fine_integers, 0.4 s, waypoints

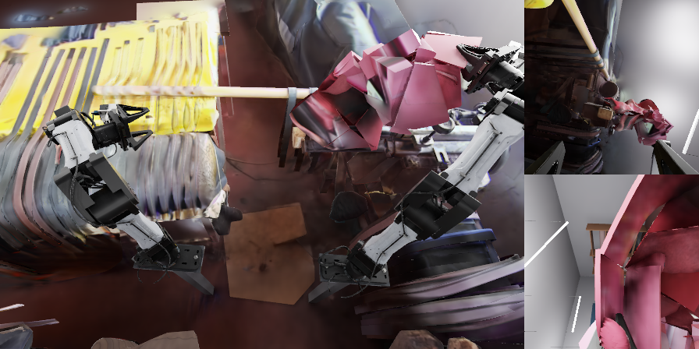R 408 -438 484, 86 51 -1, 0 -3 -100, 9. L 325 361 262, 67 -70 -24, 18 -16 97, 82. Camera -194 -11 890, 50 3 -86, 7 -100 1
40846,-43805,48351,-14391,7964,-8257,886,32488,36066,26244,17093,7018,5268,8184

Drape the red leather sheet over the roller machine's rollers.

40448,-47782,43012,-14478,7958,-8231,0,32424,36081,26216,17074,7071,5192,8286
